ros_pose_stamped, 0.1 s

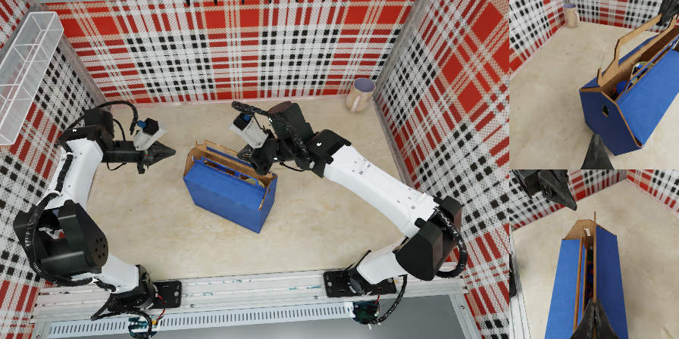R 290 15 279, 32 73 -60, 87 -47 -12, 2. L 338 211 242, 26 -84 -47, -96 -29 0, 0. Camera -111 3 874, 51 -3 -86, -6 -100 0
right_pose: {position: {x: 0.2904, y: 0.0145, z: 0.2790}, orientation: {x: -0.782, y: -0.435, z: -0.354, w: 0.273}}
right_gripper: {position: 0.0023}
left_pose: {position: {x: 0.3381, y: 0.2106, z: 0.2419}, orientation: {x: 0.690, y: -0.509, z: 0.413, w: 0.306}}
left_gripper: {position: 0.0000}

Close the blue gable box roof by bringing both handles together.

right_pose: {position: {x: 0.2827, y: 0.0195, z: 0.2682}, orientation: {x: -0.787, y: -0.423, z: -0.339, w: 0.295}}
right_gripper: {position: 0.0000}
left_pose: {position: {x: 0.3380, y: 0.2106, z: 0.2417}, orientation: {x: 0.690, y: -0.509, z: 0.413, w: 0.306}}
